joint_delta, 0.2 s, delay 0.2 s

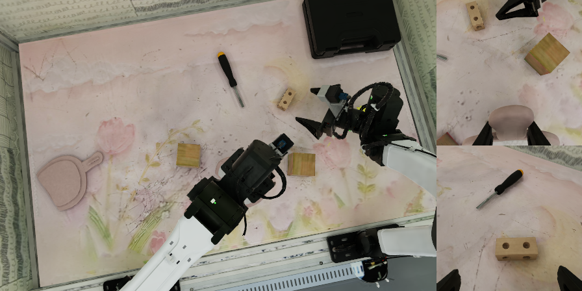R joints -6 99 38 22 -50 -29, 389 -219 67, 58 70 -42, 76 -65 -4, 89. L joints -53 96 82 -43 3 5, 253 -43 164, 26 -47 -85, -85 -52 3, 32. Camera 216 59 832, 14 -3 -99, -19 -98 0

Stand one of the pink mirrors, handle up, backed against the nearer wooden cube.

R504505505524520500501 L549468402729687648468
